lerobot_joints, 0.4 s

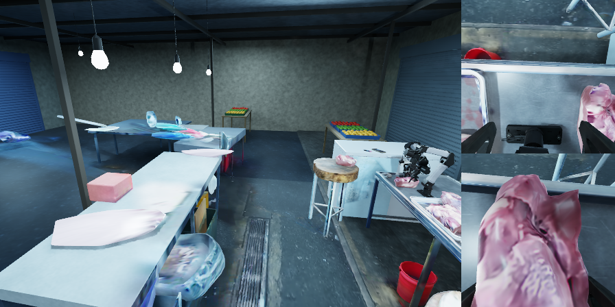R joints 93 71 38 -57 39 88, 91 -10 74, 62 3 -79, 8 -100 3, 91. L joints -4 65 78 -87 -1 -6, 202 178 231, 25 1 -97, 4 -100 0, 91. Camera 1486 2550 1082, 17 -94 -30, -98 -18 0
{"right_j1.pos": 92.8, "right_j2.pos": 71.2, "right_j3.pos": 38.1, "right_j4.pos": -56.9, "right_j5.pos": 38.7, "right_j6.pos": 88.2, "right_grip.pos": 99, "left_j1.pos": -3.8, "left_j2.pos": 65.5, "left_j3.pos": 78.0, "left_j4.pos": -87.2, "left_j5.pos": -0.6, "left_j6.pos": -5.6, "left_grip.pos": 99}

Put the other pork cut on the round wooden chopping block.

{"right_j1.pos": 91.7, "right_j2.pos": 71.9, "right_j3.pos": 37.9, "right_j4.pos": -52.9, "right_j5.pos": 38.2, "right_j6.pos": 86.1, "right_grip.pos": 100, "left_j1.pos": -3.8, "left_j2.pos": 65.5, "left_j3.pos": 78.0, "left_j4.pos": -87.2, "left_j5.pos": -0.6, "left_j6.pos": -5.6, "left_grip.pos": 100}
